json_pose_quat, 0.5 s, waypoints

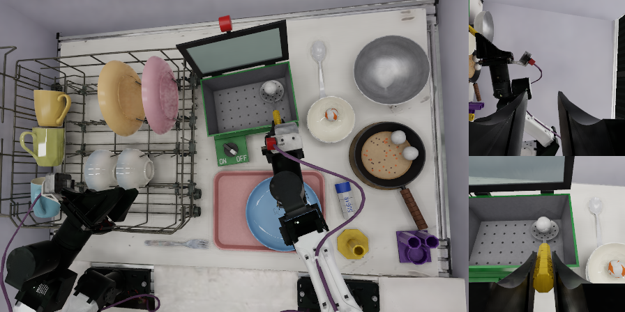R 418 -170 164, 97 15 -20, 15 -99 -4, 16. L 269 112 339, 80 -60 2, 7 12 99, 33. Camera 288 -206 876, 8 19 -98, 0 -98 -19
{"right": {"position": [0.418, -0.170, 0.164], "rotation": [0.063, -0.773, -0.044, -0.630], "gripper": 0.016}, "left": {"position": [0.269, 0.112, 0.339], "rotation": [0.659, 0.604, 0.357, 0.272], "gripper": 0.033}}

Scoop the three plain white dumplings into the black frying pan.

{"right": {"position": [0.389, -0.167, 0.230], "rotation": [0.043, -0.746, -0.053, -0.663], "gripper": 0.000}}
